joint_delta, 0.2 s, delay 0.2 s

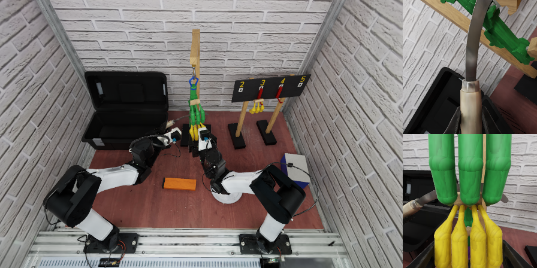R joints 45 97 41 61 28 -3, 385 -36 237, 96 29 7, 29 -96 1, 74. L joints -29 91 40 52 -12 57, 424 109 240, 96 -29 2, -15 -54 -83, 22. Camera -140 -39 904, 62 -1 -79, 0 -100 1

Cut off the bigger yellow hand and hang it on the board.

R502484499486499508496 L500500500500500502478
